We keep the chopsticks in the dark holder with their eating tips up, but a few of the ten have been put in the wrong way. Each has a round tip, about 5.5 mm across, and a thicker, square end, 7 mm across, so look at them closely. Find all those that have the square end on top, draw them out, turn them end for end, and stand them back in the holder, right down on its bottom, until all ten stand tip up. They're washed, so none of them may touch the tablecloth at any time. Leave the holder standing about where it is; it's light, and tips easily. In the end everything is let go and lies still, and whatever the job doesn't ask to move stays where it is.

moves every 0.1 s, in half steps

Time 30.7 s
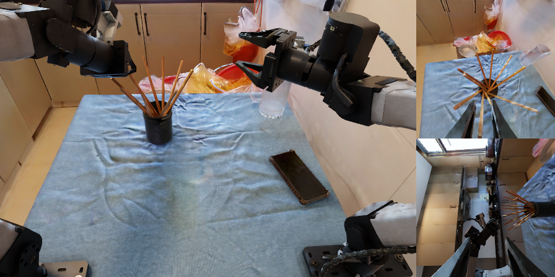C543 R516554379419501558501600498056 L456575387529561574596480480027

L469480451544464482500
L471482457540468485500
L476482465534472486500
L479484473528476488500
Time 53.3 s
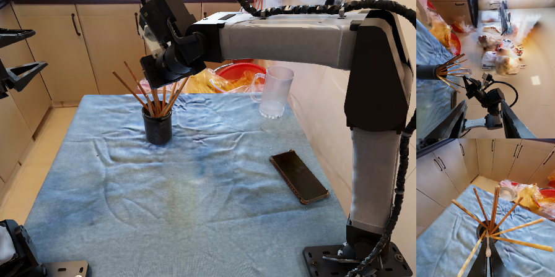C543 R469580392455563563580498559005 L425552367565500576499400501055

R505520497495498493497
R502508489498498494497
R503508491498498494497
R507508495498500494497
R507510495498500494497
R508510497498500494497
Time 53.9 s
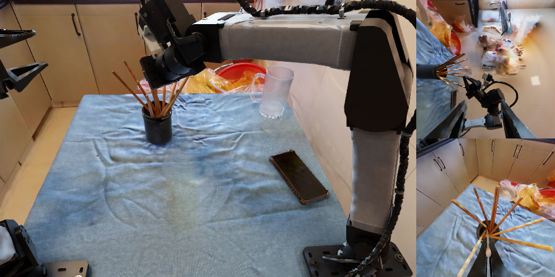C543 R469580392455563564581497559005 L425553367565500576498400502055

R508510497498498494497
R508510497498498494497
R508508497
R508508497
R508508497
R508510497
R508508497
R508510497
R508510497
R508508497
R508508497
R508508497
R508508497
R508510497
R508508497
R508508497
R508508497
R508508497
R508508497
R507508495
R507508495
R505508497498500497517
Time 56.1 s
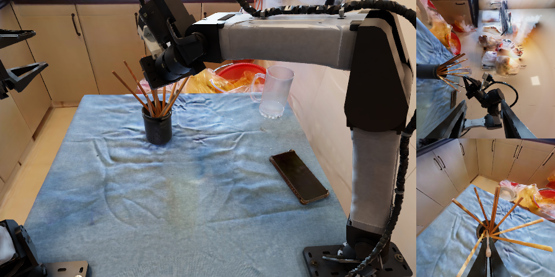C543 R469580392455563564580496560006 L425553367565500576498400502055

R505508497498500497517
R505506497496500498513
R497492502
R490484507503502508500
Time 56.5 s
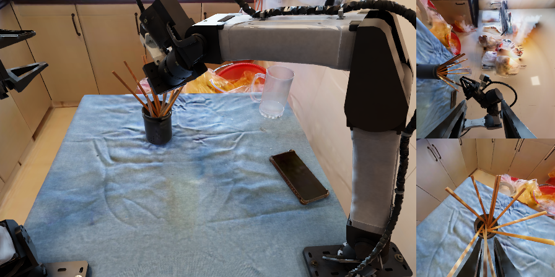C543 R472584390459568561579493560020 L425553367565500576498400502055

R486480507505502511500
R489464498502502513500
R493452490499502516500
R503438498494504519500
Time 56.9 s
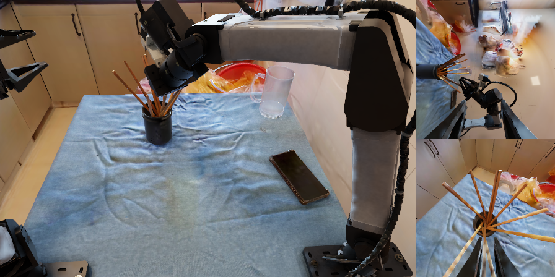C543 R473585389461570560579493560020 L425553367565500576498400502055

R510420508493506524500
R512404511489506537506
R516396513484508545506
R522410519480508552506
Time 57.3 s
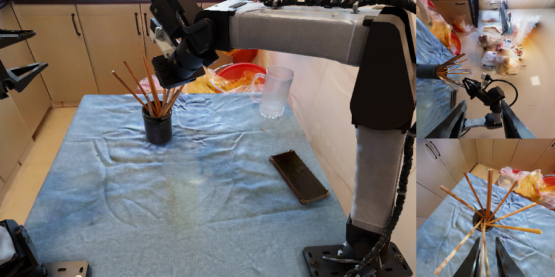C543 R477581390458573554581503558026 L425553367565500576498400502055

R522422521477508555500
R527442525472508555500
R530460526471506554500
R529470529472506551500
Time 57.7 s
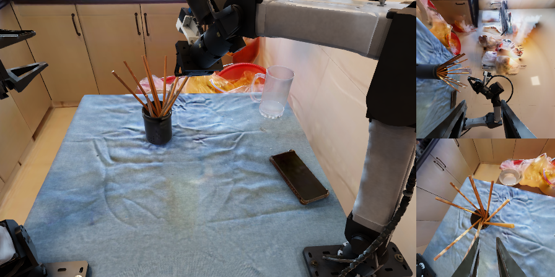C543 R487580395450574546583525550027 L425553367565500576498400502055

R522466526477506547500
R507454522486504543500
R502446518493502539500
R500442517498502536500
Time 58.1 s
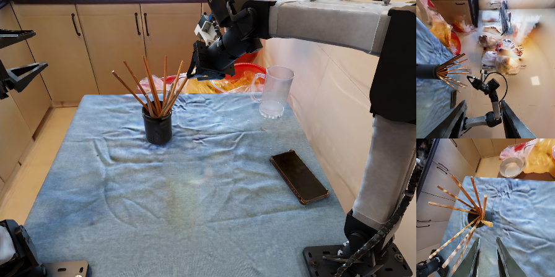C543 R492582398445574538582540541027 L425553367565500576498400502055

R501442519501504533500
R501444519503504529500
R497444517505504528500
R495444518507502524500
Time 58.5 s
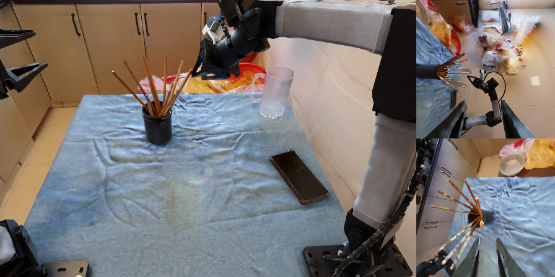C543 R495583399442573536581546537027 L425553367565500576498400502055

R496444519509504523500
R499446520509504520500
R499446520511504519500
R494446516511502519500
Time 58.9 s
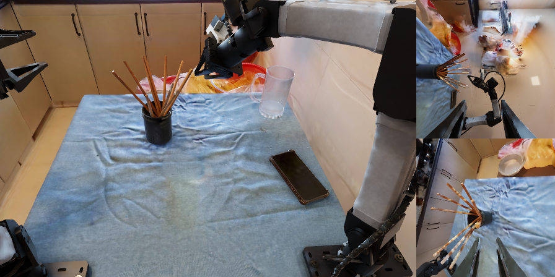C543 R497582401441572536581548535027 L425553367565500576498400502055

R490448514512502518500
R488446511512502518500
R488448511512502518500
R486444512512500518500
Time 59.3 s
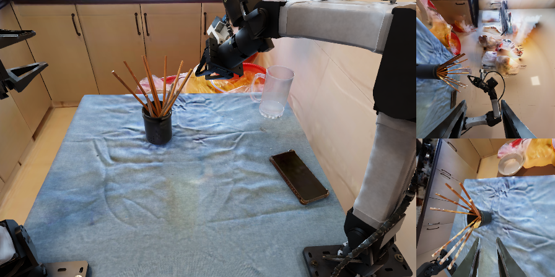C543 R497583400441572536581548534027 L425553367565500576498400502055

R486444512512500518500
R486444512512500518500
R487444513514500517500
R487444513514502517500
R487444513514502517500
R487444513514502517500
R487444513514502517500
R487444513514502517500
R489448512513500515500
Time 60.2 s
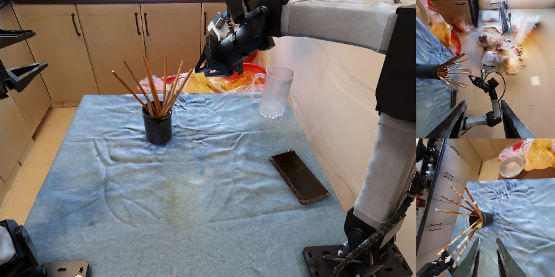C543 R497580401439569538579550535027 L425553367565500576498400502055

R490462510509500513500
R493478507506500508500
R495490506
R496494505
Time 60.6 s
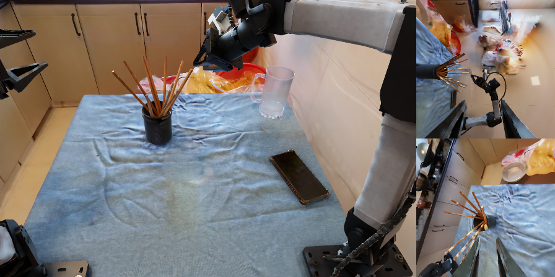C543 R496577402437566540578552536027 L425553367565500576498400502055

R498494504
R498496504
R498496504
R498496504
R498496504
R498496504
R498496504
R490496510506506505500
